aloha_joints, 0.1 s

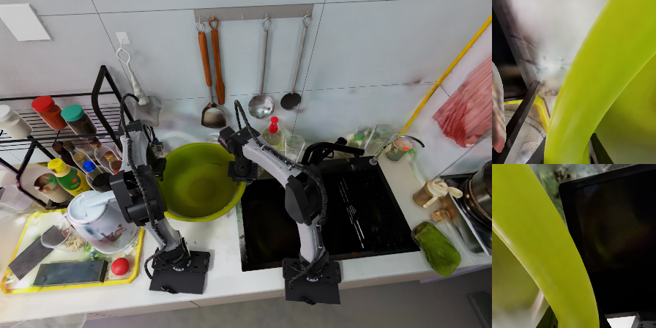R joints 44 113 103 -81 -2 45, 260 31 151, -5 2 -100, -2 -100 -2, 29. L joints 25 96 81 -78 -1 23, 259 355 146, -6 0 -100, 2 -100 0, 31. Camera -194 -8 957, 56 3 -83, 7 -100 1
[0.432, 1.683, 1.409, -1.355, -0.023, 0.410, 0.33, 0.768, 1.966, 1.791, -1.415, -0.043, 0.788, 0.31]

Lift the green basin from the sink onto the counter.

[0.439, 1.620, 1.464, -1.364, -0.011, 0.455, 0.22, 0.809, 1.927, 1.818, -1.430, 0.052, 0.830, 0.19]
